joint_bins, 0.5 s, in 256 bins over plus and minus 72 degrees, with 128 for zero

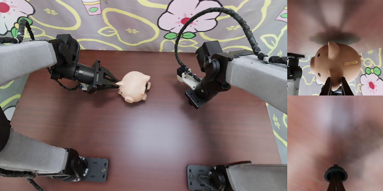R joints 12 92 52 -48 -4 -26, 255 -161 36, 1 8 -100, 62 -78 -6, 1. L joints 6 98 56 -50 52 -86, 286 127 89, 6 -78 -62, 100 6 1, 19. Camera 52 -3 560, 38 5 -92, 7 -100 -3

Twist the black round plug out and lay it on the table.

129 130 128 129 130 129 0 127 128 128 128 127 128 0
